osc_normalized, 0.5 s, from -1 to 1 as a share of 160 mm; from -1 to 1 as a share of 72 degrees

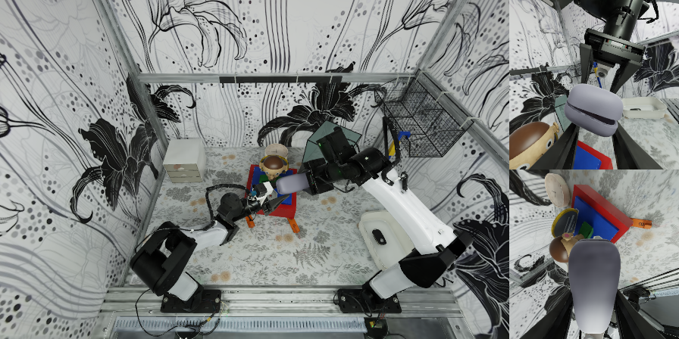R 299 -76 309, 37 44 -82, -82 -27 -51, 55. L 281 -7 280, 37 -91 18, -89 -41 -21, 40. Camera -137 80 901, 63 1 -77, 0 -100 -1

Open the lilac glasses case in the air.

[0.000, -0.003, 0.002, 0.001, 0.002, 0.001, 0.15, 0.008, 0.006, 0.001, 0.000, 0.000, 0.000, 0.20]
